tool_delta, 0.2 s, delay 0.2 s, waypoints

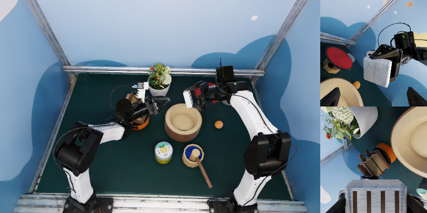R 139 671 507, -75 59 29, 29 70 -66, 74. L 25 661 488, 90 -13 41, 19 -73 -65, 93. Camera 901, 1 83 56, 100 -1 0

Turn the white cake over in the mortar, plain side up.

R471463475524479509458 L521544534476510503501
